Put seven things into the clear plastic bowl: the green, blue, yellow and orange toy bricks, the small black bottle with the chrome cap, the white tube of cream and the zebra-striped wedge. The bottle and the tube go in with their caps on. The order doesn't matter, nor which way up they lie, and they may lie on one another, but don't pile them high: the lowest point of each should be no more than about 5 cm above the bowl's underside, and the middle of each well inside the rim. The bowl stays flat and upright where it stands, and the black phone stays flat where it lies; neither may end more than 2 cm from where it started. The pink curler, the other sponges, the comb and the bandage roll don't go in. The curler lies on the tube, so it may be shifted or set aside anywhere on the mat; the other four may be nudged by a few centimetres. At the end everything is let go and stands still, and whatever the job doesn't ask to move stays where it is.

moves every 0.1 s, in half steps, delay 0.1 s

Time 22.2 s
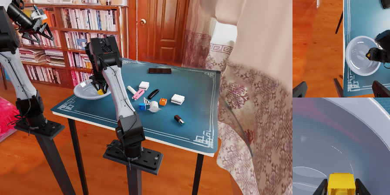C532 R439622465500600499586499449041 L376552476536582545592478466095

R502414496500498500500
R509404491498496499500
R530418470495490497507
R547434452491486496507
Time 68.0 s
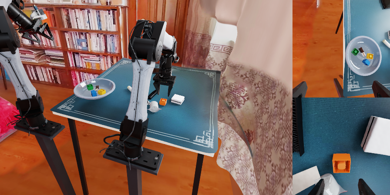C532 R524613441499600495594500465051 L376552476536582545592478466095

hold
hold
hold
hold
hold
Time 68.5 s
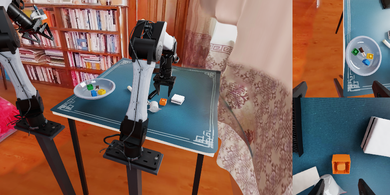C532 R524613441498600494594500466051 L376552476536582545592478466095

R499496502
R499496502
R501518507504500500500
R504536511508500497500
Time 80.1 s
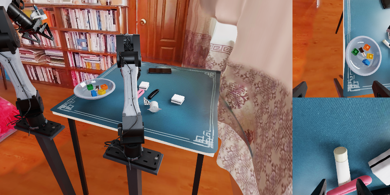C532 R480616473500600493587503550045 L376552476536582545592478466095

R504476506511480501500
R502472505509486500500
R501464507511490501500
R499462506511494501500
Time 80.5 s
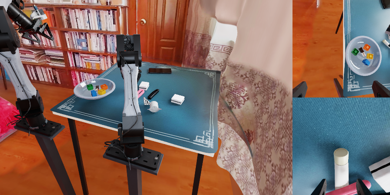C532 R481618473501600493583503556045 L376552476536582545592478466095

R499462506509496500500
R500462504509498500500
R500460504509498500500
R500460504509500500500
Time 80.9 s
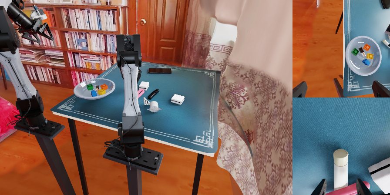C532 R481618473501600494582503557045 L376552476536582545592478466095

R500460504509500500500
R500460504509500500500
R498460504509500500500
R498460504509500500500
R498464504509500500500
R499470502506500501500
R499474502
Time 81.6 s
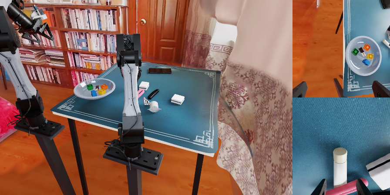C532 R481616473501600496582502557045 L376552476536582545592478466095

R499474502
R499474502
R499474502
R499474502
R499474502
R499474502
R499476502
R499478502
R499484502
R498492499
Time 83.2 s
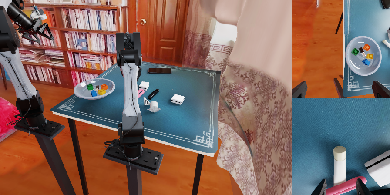C532 R481617472501600496582502557045 L376552476536582545592478466095

R494546508
R493542510504498500500
R494536508
R496534505
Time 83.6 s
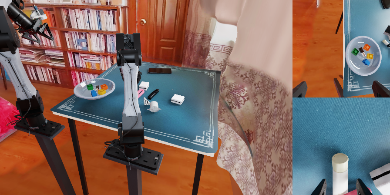C532 R481622473501600498582501557045 L376552476536582545592478466095

R496532503
R496532500
R497532496500498500494
R499532493497500501494
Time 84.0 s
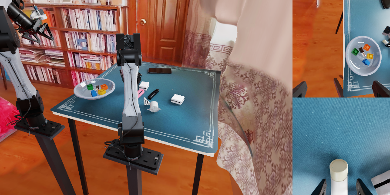C532 R481625473501600499582500557043 L376552476536582545592478466095

R499530493496500500488
R497520496498500499488
R497520496498498499488
R497520496497498501488
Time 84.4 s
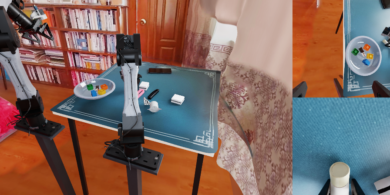C532 R481626473501600498582501557025 L376552476536582545592478466095

R498520495497498501488
R498520495498500499488
R498520495498500499488
R498520495498500499494
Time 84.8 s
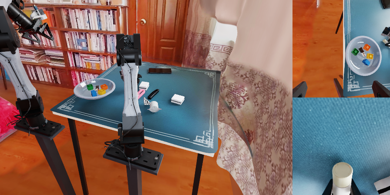C532 R481626473500600498582501557023 L376552476536582545592478466095

R498520495497500501494
R498520495496500500494
R498520495496500500504
R498520495
R498520495
R497518496
R498518495
R498518495
R498518495
R497518496
R498518495
R497518496
R498518495
R497518496
R497518496
R498518495
R498518495
R498518495
R497518496
R497518496
R486504507
R477492516
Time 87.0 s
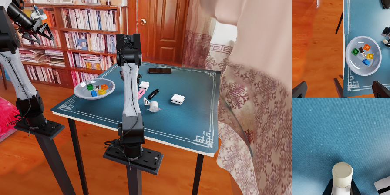C532 R481625474500600499582500557023 L376552476536582545592478466095

R469478523
R463470522
R466456506494502499500
R475446492489504499500
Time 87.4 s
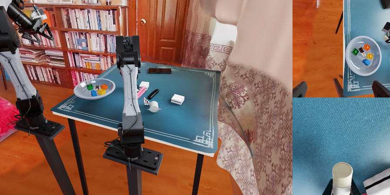C532 R477618480500600503582498557023 L376552476536582545592478466095

R483440481491514500500
R484438481497524501500
R467448476498530504500
R450444479505532504500
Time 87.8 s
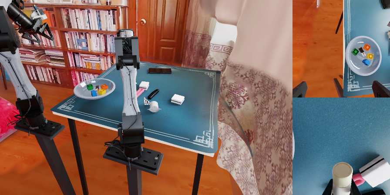C532 R476610480500600502587499550023 L376552476536582545592478466095

R427436490511532505500
R414432494516534508500
R409442496515536510500
R410456494513538511500
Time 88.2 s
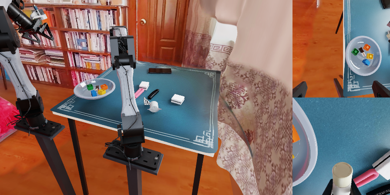C532 R465604478499600506593499537023 L376552476536582545592478466095

R410468497513540511500
R410474499512540512500
R405482503512538512500
R403490509514538513500
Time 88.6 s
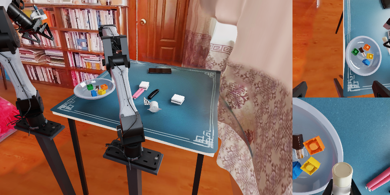C532 R452603476498600508598501522023 L376552476536582545592478466095

R409512514512538512500
R415540515506538512500
R444542515503528508500
R466562515496522503500
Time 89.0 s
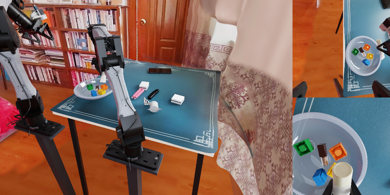C532 R439604477494599513600505506023 L376552476536582545592478466095

R481568513493518501500
R486566511492514498500
R488562507492510498500
R491550505495506497500
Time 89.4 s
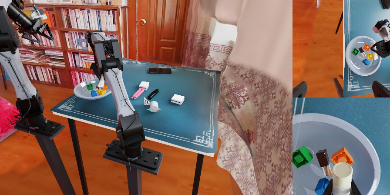C532 R439612477496600509600504500023 L376552476536582545592478466095

R492538503496504498500
R492536503496502498500
R494536499
R495540496495502497500
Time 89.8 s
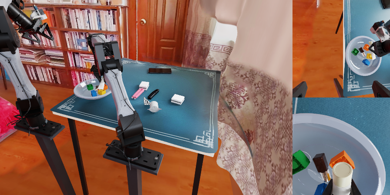C532 R439615477497600508600504499023 L376552476536582545592478466095

R498540495493502497500
R500538496493502497500
R502534496495502497500
R502532496
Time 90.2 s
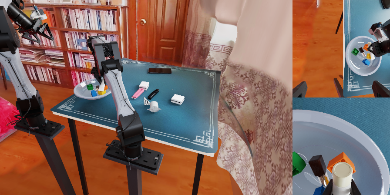C532 R439617477497600506600503498023 L376552476536582545592478466095

R499530497
R497520501
R496516503
R496516503
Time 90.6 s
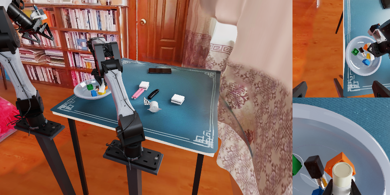C532 R439619476498600505600502498023 L376552476536582545592478466095

R496516503
R496516503
R496516503
R495516502
R496516503
R497516501
R497516501
R497516501
R499516502
R499516502
R497516501
R497516501
R497516501
R499516502
R500516500
R499516502
R497516501
R497516501
R497516501
R499516502
R499516502
R499516502498502499514
R497516501498502499511
R497516501498502499507
R498516499
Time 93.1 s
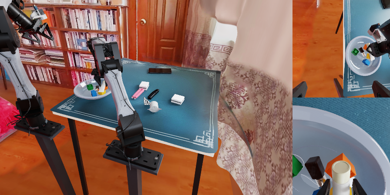C532 R439618476498600505600503498034 L376552476536582545592478466095

R498516499
R498516499
R498488499500500500500
R500460500504500502500
R510436494505508503500
R518422486505518504500
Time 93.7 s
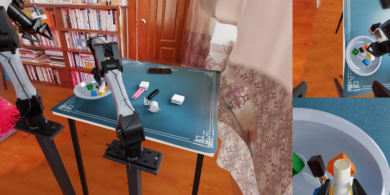C532 R439616477497600507600503498034 L376552476536582545592478466095

R535424473496532503535
R552422465495542502535
R566436459491550500519
R574452451489554499500
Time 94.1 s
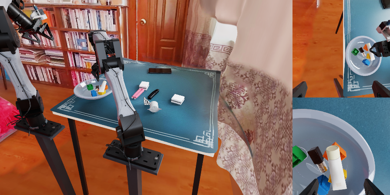C532 R446607472498600504598503478068 L376552476536582545592478466095

R573468449491556500500
R570476451495556502500
R568478459499558502500
R566476469503558504500
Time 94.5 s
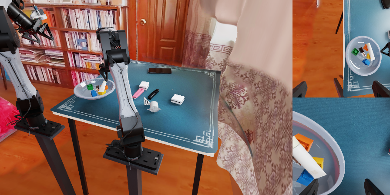C532 R458606463500600496590498455068 L376552476536582545592478466095

R565478471505558503500
R566480469505556503500
R565482467504556500500
R565482467504556500500
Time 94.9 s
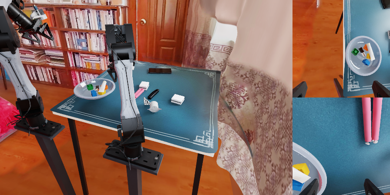C532 R471605456499600495571497430068 L376552476536582545592478466095

R567484466503556499500
R568486464503556499500
R568486464501556498500
R567488461501556498500
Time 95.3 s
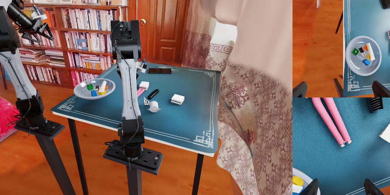C532 R481604451498600494552495414068 L376552476536582545592478466095

R567490461502556496500
R566494460500554496500
R544494472502540496500
R539498479502534496500
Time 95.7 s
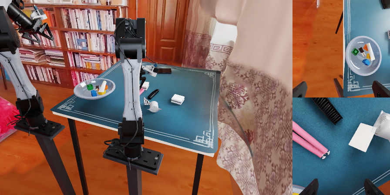C532 R491604445497600492527493404068 L376552476536582545592478466095

R536502480502532496500
R538504476500530496500
R534500481500526496500
R525502485503522495500
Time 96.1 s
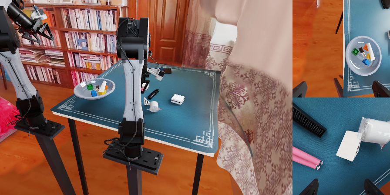C532 R497606441497600491513492401068 L376552476536582545592478466095

R519504489503518495500
R517506488503518495500
R519504493503516495500
R519504493503516495500
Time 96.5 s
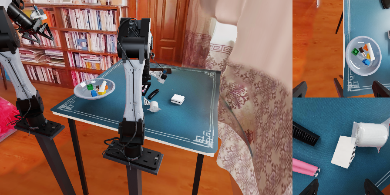C532 R498609440497600491505491401068 L376552476536582545592478466095

R517504493503516495500
R518504491501514494500
R515498492501510494500
R512494494503506495500
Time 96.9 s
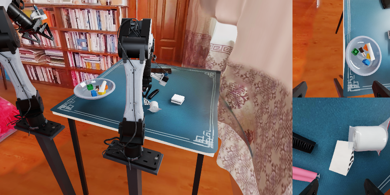C532 R500611439496600491499491400068 L376552476536582545592478466095

R509492495503504495500
R508492493500504496500
R510490494
R510490494
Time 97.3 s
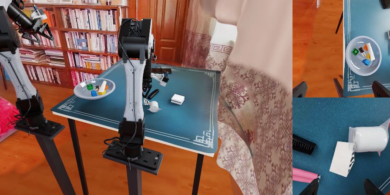C532 R500611439497600492498491400068 L376552476536582545592478466095

R508490493
R507490495
R507490495
R507490495
R507490495
R507490495
R507490495
R505492494
R504492495
R504496497
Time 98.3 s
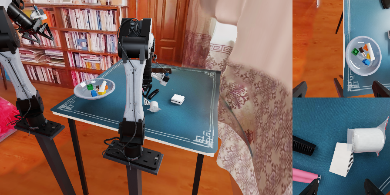C532 R501610439498600492497492400068 L376552476536582545592478466095

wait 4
R504514500503500499500
R508530502
R508552502507500499500
R505562503507498499500
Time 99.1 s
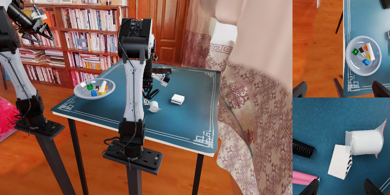C532 R502614437498600491496491400068 L376552476536582545592478466095

R504552506510496498500
R502542514512496499500
R503536517512496497500
R502536514512496499500
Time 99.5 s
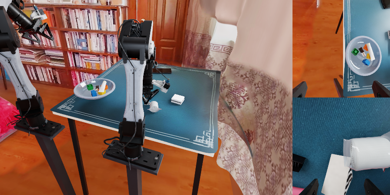C532 R502620437499600494496494400068 L376552476536582545592478466095

R501526512510496498500
R501524512509496500500
R501522512509496500500
R499522506507496499500
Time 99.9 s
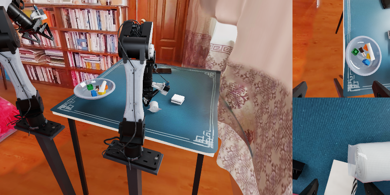C532 R502623438499600497495497400068 L376552476536582545592478466095

R498522504504496500494
R496522503502496501494
R495522502500494500488
R496520500500494500488
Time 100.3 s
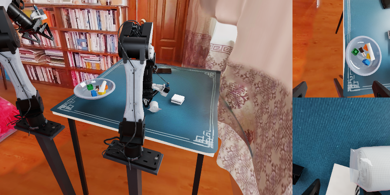C532 R502624438500600498495498400056 L376552476536582545592478466095

R495520497499494502488
R497520496497496501488
R496518498499496502488
R496518498499496502488
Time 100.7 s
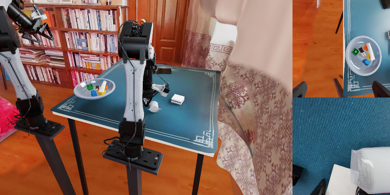C532 R502625438500600498496498400044 L376552476536582545592478466095

R495518497499496502488
R495516497497496501488
R495516497497496501494
R495516497497496501494
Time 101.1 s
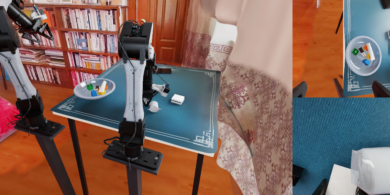C532 R502625438500600498496498400043 L376552476536582545592478466095

R495516497497496501494
R495516497497496501504
R496516498
R497516496
R499516497
R497514496
R497514496
R497514496
R497514496
R497514496
R497514496
R499512497
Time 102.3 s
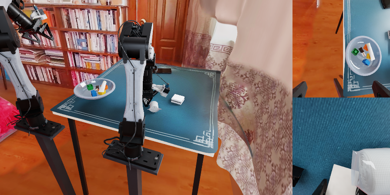C532 R502626438500600498496498400043 L376552476536582545592478466095

R499510497
R499508497
R499508497
R499472497
R497436496
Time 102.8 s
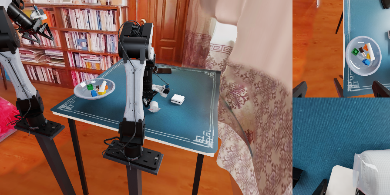C532 R502625438499600498497498400043 L376552476536582545592478466095

R496410498499496502500
R496390500502494501500
R481388502504490500500
R464392501504486502500
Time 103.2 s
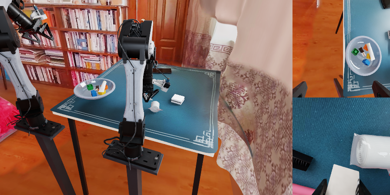C532 R502613440500600498499498400043 L376552476536582545592478466095

R442412505501484503500
R428428508501484503500
R417446511501486503500
R414460512503488504500
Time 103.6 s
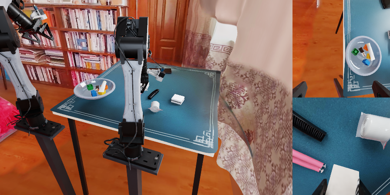C532 R491604443500600499511499401043 L376552476536582545592478466095

R414472517503492504500
R414484521500494504500
R413490525500494504500
R412490527502494505500
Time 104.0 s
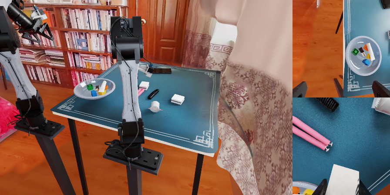C532 R479603446500600500518500402043 L376552476536582545592478466095

R411486524502492505500
R411484524503494504500
R411486524503494504500
R412488522502492505500
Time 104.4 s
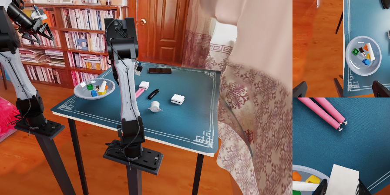C532 R465603451499600502525502403043 L376552476536582545592478466095

R414488523500492504500
R414488523500492504500
R413488520501492503500
R413488516501492503500
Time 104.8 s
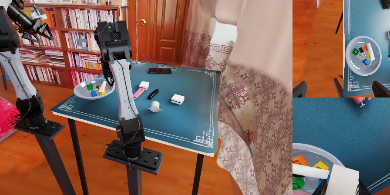C532 R450603456498600503533504406043 L376552476536582545592478466095

R414488517501492503500
R416488518501492503500
R416490518499492502500
R418492514497492501500
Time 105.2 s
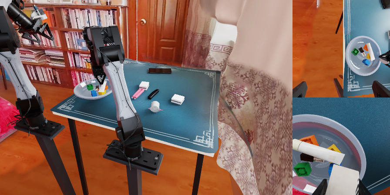C532 R435603461496600506539507408043 L376552476536582545592478466095

R419496512501490503500
R421500507501490503500
R424510506505490504500
R421520511510490507500
